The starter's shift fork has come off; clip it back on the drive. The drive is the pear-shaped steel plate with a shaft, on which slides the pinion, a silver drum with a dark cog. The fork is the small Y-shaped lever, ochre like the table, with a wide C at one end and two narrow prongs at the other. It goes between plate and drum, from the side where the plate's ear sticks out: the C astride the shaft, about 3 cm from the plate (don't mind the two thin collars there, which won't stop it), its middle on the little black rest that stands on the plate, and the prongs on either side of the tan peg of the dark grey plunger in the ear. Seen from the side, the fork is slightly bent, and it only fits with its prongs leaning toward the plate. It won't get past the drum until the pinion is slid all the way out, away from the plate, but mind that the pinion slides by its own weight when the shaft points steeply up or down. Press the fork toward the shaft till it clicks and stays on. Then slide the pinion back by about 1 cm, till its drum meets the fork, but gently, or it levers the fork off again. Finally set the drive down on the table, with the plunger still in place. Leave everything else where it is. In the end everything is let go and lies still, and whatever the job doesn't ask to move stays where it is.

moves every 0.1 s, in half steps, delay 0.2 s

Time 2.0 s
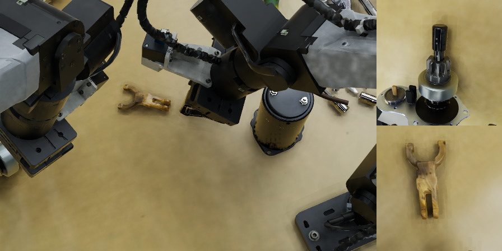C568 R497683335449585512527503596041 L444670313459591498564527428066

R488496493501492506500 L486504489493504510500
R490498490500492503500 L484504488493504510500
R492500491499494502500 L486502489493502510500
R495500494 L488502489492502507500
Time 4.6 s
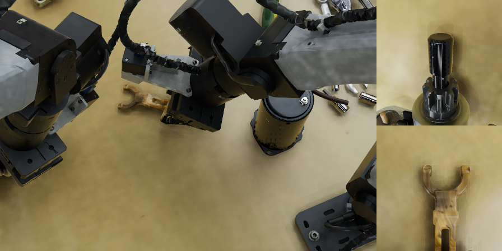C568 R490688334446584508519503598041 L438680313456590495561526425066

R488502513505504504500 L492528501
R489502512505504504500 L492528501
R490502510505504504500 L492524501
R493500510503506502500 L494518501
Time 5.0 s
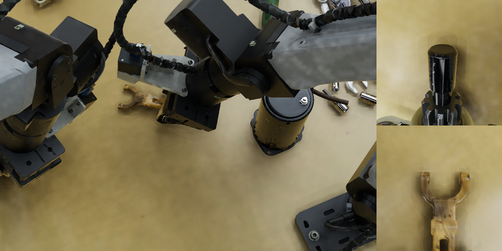C568 R489689335445583508519503598041 L437683313456590495562526426066

R496500509503506502500 L494514501
R497500508502506501500 L496512499
R497500508 L495510496
R498500506 L495510496
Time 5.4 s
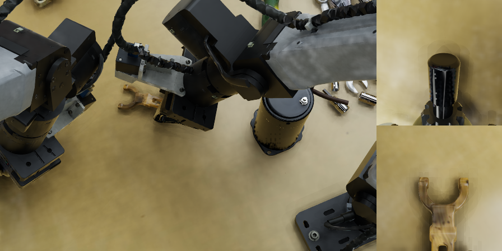C568 R488689335445583509519502598041 L437685314457590495562526426066

R498500506 L495510496
R499500504 L497506498
hold
hold
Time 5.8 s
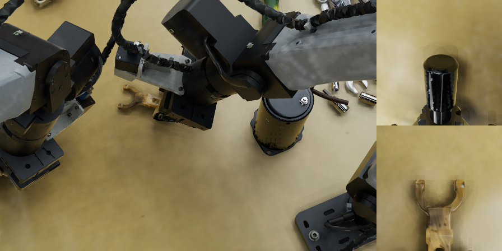C568 R488689336445583510521502598041 L436686313457590495561526425066

hold
hold
hold
R501502498500498500460 L500500500498500499460
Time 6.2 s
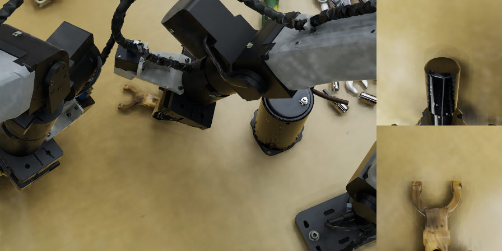C568 R488689336445583511521502598041 L436686313457590495561526425066

R501502498500498500460 L500500500498500499460
R501502498500498500481 L500500500498500499460
R501502498500500500486 L501500498500500497460
R501502498500500500486 L501500498500500497460
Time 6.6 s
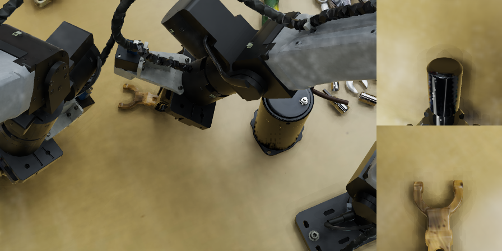C568 R488689336445583511521502598016 L436686313456590495561526425044

R501502498500500500486 L501500498500500497460
R501492498 L501486498
R502482497 L500474500
R504474498502490501490 L501462498501508488490
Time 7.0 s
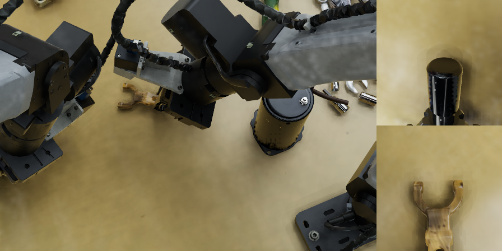C568 R487689336444582511521501598016 L436686313457590495561526425044

R504464498505482504490 L503450500504516478490
R502452497508468509490 L512434494508528463490
R502444494512458514490 L519418492512538454490
R501440486514450515490 L530410487516546449490
